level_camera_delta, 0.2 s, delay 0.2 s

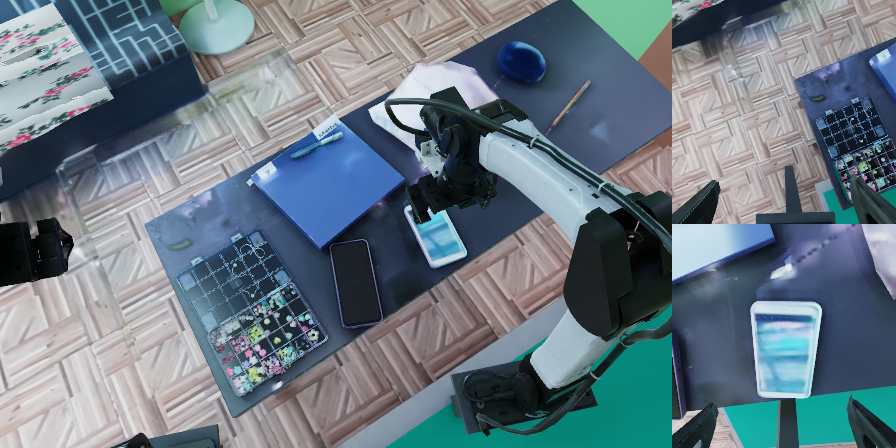R 186 761 361, -2 100 1, 93 2 38, 92. L -377 546 205, -7 88 46, 98 -1 17, 92. Camera 854, 0 92 40, 100 0 0

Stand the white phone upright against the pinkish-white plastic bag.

R499538495498501498500
